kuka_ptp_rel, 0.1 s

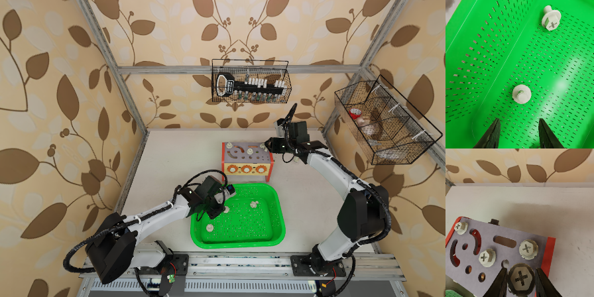R joints 14 96 81 -26 -15 12, 456 -146 212, 64 43 -64, 28 -90 -32, 31. L joints -43 75 44 -30 8 14, 209 80 81, 25 -41 -88, -85 -52 0, 43. Camera -112 57 875, 63 2 -77, 1 -100 -1

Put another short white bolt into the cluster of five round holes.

R: PTP_REL {A1 0.54, A2 -0.54, A3 -1.63, A4 2.39, A5 -0.06, A6 -3.27}
R: GRIP(0.0)
L: PTP_REL {A1 -0.14, A2 -0.14, A3 -0.09, A4 0.09, A5 -0.24, A6 -0.13}
L: GRIP(42.8)
